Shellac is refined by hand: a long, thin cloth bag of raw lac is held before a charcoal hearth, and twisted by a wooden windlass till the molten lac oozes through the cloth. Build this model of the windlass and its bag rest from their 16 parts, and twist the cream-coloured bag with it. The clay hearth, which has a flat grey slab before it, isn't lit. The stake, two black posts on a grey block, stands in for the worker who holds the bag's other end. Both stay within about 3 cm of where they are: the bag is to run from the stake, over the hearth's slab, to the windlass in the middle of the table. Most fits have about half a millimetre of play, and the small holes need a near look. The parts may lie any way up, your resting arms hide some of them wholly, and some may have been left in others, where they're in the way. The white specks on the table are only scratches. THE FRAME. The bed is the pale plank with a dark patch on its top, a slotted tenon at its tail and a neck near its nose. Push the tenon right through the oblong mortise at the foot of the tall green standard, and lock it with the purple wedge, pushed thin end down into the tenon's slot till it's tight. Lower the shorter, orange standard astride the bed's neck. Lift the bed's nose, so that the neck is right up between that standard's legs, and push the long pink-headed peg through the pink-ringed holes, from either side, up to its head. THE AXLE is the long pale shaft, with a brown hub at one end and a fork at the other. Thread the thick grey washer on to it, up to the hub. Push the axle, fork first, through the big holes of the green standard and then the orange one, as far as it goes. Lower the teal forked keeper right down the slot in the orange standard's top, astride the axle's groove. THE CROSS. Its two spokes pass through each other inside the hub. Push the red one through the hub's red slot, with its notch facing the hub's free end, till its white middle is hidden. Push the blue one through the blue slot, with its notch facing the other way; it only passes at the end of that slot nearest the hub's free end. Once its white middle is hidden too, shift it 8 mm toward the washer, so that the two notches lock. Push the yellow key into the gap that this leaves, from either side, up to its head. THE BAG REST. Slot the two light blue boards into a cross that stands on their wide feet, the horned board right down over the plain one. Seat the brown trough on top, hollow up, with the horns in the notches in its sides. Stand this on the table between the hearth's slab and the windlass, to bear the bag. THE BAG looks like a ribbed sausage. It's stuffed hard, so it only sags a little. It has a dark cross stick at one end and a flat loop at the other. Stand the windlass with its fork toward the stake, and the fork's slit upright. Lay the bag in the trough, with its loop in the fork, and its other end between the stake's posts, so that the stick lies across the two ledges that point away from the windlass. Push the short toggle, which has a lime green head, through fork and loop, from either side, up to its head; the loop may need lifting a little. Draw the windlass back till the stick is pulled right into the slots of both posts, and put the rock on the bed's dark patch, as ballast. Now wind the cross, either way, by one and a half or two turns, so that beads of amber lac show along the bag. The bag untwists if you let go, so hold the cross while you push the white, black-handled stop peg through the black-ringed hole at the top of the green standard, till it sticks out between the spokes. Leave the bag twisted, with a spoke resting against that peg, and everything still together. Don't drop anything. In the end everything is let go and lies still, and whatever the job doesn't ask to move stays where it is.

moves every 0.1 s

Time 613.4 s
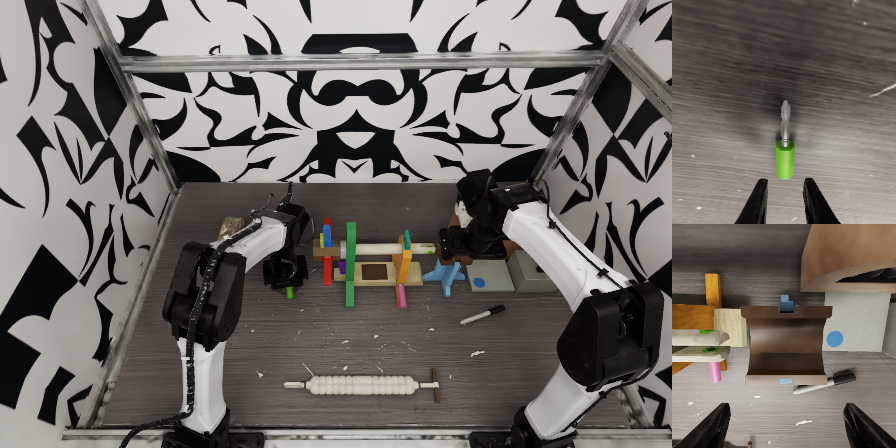C551 R572681371500597523600500502080 L469714368500600498598500518025

L499481501504500500500
L499487502503500500500
L499495502
hold
